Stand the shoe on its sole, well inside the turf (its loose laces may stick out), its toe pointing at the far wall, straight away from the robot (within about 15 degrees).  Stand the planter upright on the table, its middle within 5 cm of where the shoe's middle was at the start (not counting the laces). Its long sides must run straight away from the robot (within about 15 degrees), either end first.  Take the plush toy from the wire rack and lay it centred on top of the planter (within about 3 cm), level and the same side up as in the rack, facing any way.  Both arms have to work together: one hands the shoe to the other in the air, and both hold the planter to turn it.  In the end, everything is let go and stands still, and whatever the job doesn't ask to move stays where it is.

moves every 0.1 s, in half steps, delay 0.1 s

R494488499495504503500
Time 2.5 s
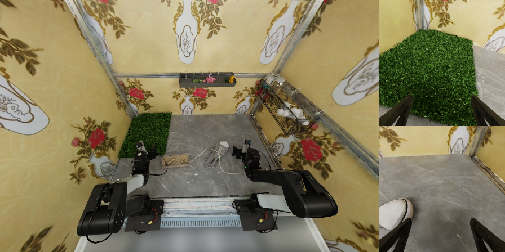C550 R589683354512542590599499488092 L423678353483537591595482525092

R488474496487508506500
R462442493473520513500
R447418491461532520500
R434446475442544525500
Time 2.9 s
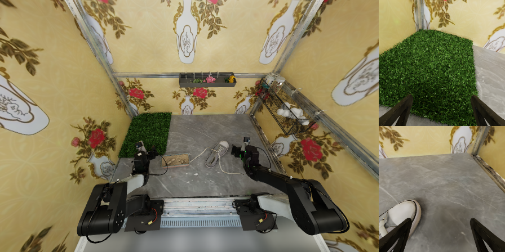C550 R584676355510546588599502487092 L423678353483537591595482525092

R442500450424554525500
R442554428408558523500
R437568419406560520500
R434554419415562519500
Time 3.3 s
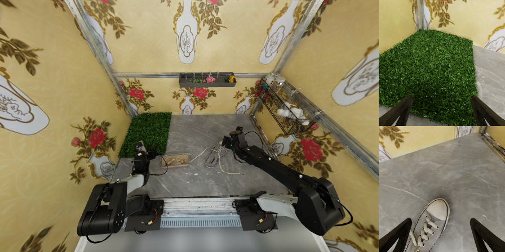C550 R566668355512571569595512471092 L423678353483537591595482525092

R432536423422560519500
R442524428434554516500
R450520432440548514500
R468514439453536509500
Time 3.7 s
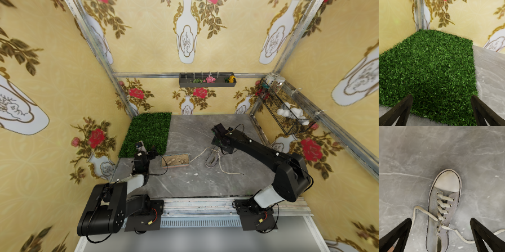C550 R552673350515592537584508447092 L423678353483537591595482525092

R482510450463528505500
R496506460475518502500
R502502470485512498500
R506500480489506498500
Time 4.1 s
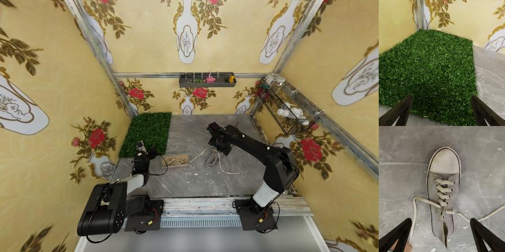C550 R547675345514597522577503436092 L423678353483537591595482525092

R505500485492504495500
R504498488492504495500
R505498490494504494500
R505498492495502496500
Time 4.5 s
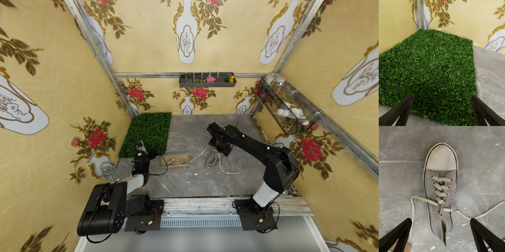C550 R547675344514597519576502435092 L423678353483537591595482525092

R504500495
R503502498
hold
hold
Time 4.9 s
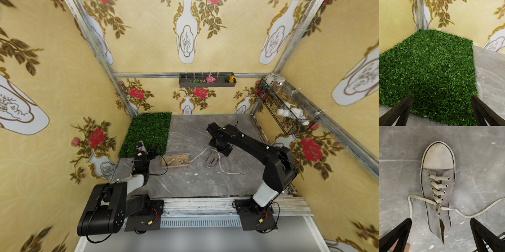C550 R548675343516597517575499434092 L423678353483537591595482525092

hold
hold
R502508511494500506500
R504516517489500512500
R506534525475498523500
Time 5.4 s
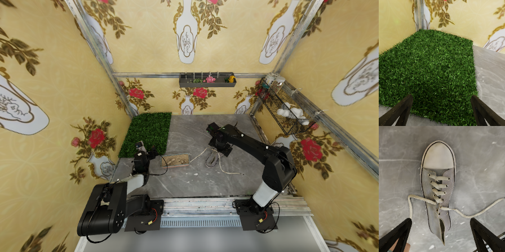C550 R548675343515598516575499434092 L423678353483537591595482525092

R509548530466496532500
R505556523471494528500
R498556511481492522500
R488554500491490515500
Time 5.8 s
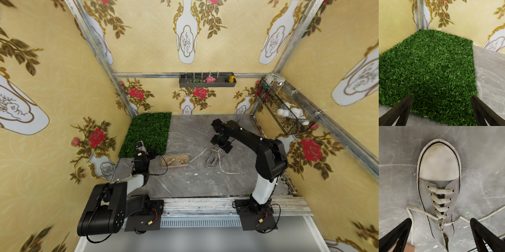C550 R551682349505600502573498432092 L423678353483537591595482525092

R486558497498490511500
R492568495497494507500
R496572498498496504500
R494562502500496504500
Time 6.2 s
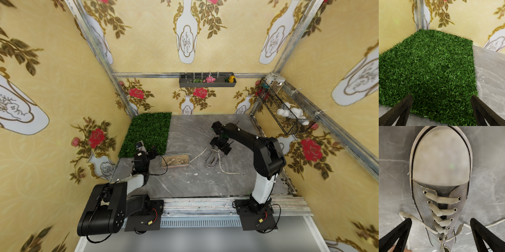C550 R550691348502600499574498433092 L423678353483537591595482525092

R494550502500496504500
R496532500500496504500
R496520500500496504500
R498516497
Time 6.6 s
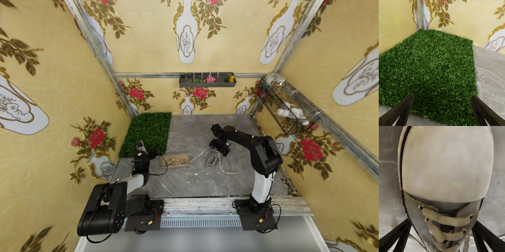C550 R550696349501600500574499433092 L423678353483537591595482525092

R500514493
R501514490
R501514490
R501512490
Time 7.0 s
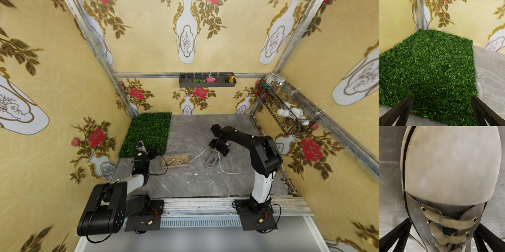C550 R549696349501600500575500434092 L423678353483537591595482525092

R500506496
hold
hold
hold
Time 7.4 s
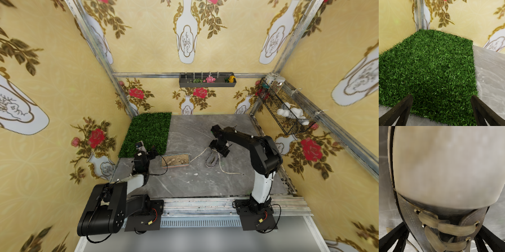C550 R549698348500600499576500435092 L423678353483537591595482525092

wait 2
R502500499500500500491
R500500500500500500491
R500498500500500500482
R500498500500500500482
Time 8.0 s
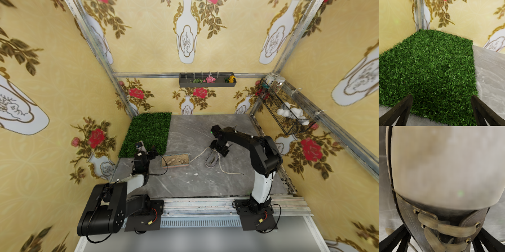C550 R549698348500600499576500435082 L423678353483537591595482525092

R499498503500500500482
R499498503500500500482
R501498502500500500482
R501498502500500500491
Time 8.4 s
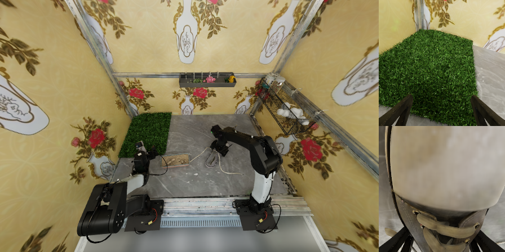C550 R549698348500600499576500435074 L423678353483537591595482525092

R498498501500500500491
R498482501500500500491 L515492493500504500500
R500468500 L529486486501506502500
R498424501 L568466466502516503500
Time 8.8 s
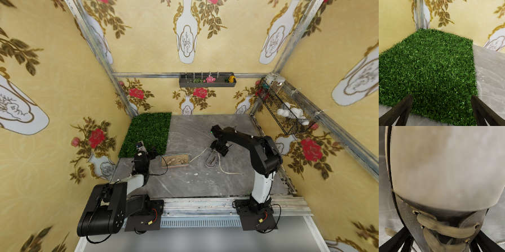C550 R549698348500600499576499435074 L424678352484537591596483524092

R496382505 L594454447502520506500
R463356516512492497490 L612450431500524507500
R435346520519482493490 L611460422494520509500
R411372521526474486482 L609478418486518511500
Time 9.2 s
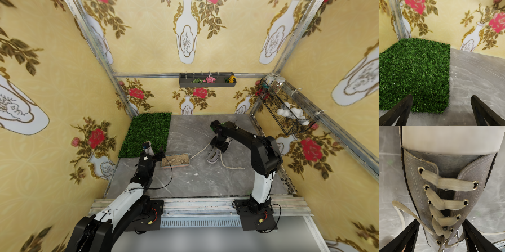C550 R544682352499600502579502438064 L447664344503528596599483501092

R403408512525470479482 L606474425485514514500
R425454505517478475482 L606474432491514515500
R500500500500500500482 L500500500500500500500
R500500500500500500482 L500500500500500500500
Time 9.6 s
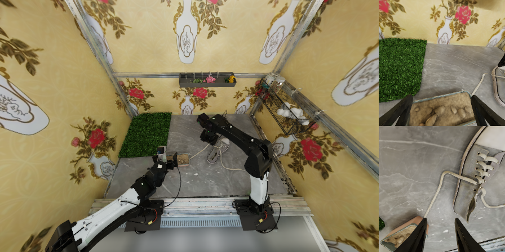C550 R527669353501599514588506453040 L467660333520532593598487483092

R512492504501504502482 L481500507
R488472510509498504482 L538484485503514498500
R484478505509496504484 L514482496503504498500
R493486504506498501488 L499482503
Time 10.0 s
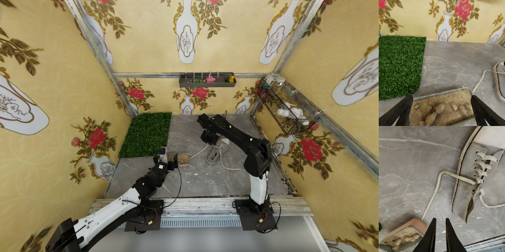C550 R528670353501599512587504451009 L466663333519534592598488484092

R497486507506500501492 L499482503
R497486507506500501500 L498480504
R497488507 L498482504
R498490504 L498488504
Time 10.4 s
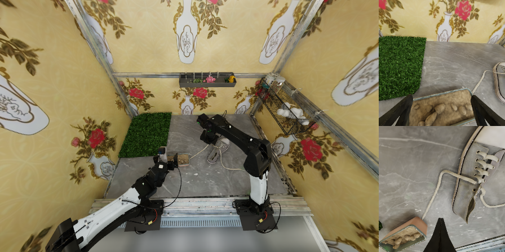C550 R528670353501599512587505451000 L466662333519533592598488484092

R499492503 L498494501
R499492503
R499494503
R501494502
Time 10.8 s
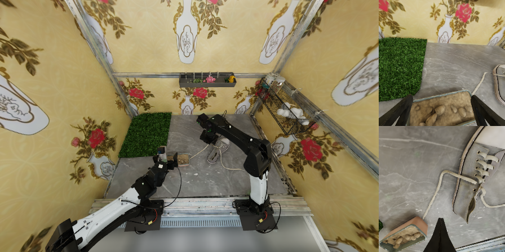C550 R528670353501599513587505452000 L466661334518532593598488485092

R501494502
R502496499
R502496499
R500496500
hold
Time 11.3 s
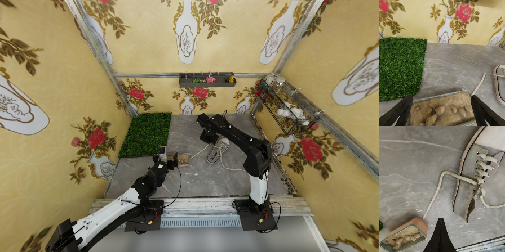C550 R528669353501599513587506452000 L466660334518532593598488485092

hold
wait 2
R512502497502504499514
R526504495502506496513
R553512490503514493536
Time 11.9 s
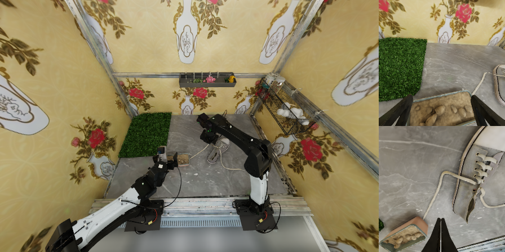C550 R528669353501599514587506452008 L466660334518532593598488485092

R573520489504520491526
R586526490504524488540
R589526495506526487527
R582526498506524487536
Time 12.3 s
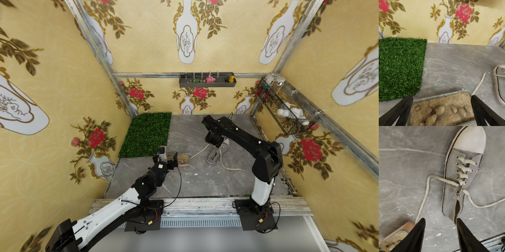C550 R538670350507599515584503445056 L466660334518532593598488485092

R576526496506522487522
R558522498504518491518
R545518500503514493507
R525514503502510496500
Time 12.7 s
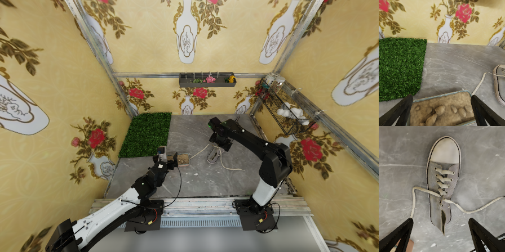C550 R549671349513598517578500438089 L466660334518532593598488485092

R515514502501506497500
R512516500
R511516498
R511516495498504497500
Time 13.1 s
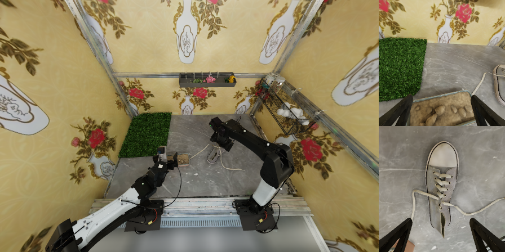C550 R550671350514597519577501437091 L466660334518532593598488485092

R511514495498504497500
R510512496
R507506500
R503504501
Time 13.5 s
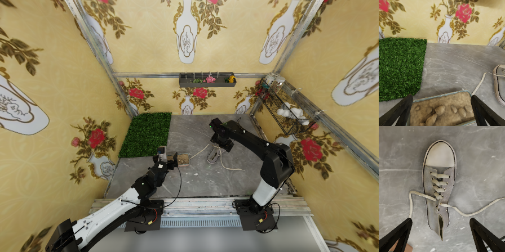C550 R551673349515597518576500436091 L466660334518532593598488485092

hold
hold
hold
hold
